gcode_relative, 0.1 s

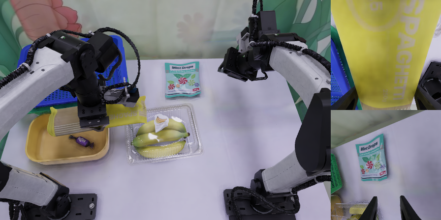R 363 -210 148, 42 33 -85, -15 -90 -41, 32. L 210 160 168, 0 2 -100, -99 -16 -1, 80. Camera -128 -9 768, 50 -2 -87, -3 -100 0

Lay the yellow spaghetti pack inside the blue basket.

T1 G91 G1 X0.0 Y0.0 Z0.0 A0.0 B0.0 C0.0 S31.7
T2 G91 G1 X11.6 Y7.0 Z0.9 A-0.2 B0.1 C0.1 S66.5
